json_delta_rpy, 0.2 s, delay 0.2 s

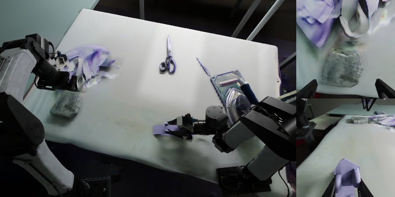R 205 -43 46, 12 96 -25, 99 -13 -2, 35. L 400 379 92, -1 0 -100, -16 -99 0, 94. Camera 68 54 701, 39 -3 -92, -9 -100 0

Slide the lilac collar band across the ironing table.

{"right": {"position": {"x": 0.0, "y": -0.2, "z": -0.3}, "grip": 0.68}, "left": {"grip": 1.00}}
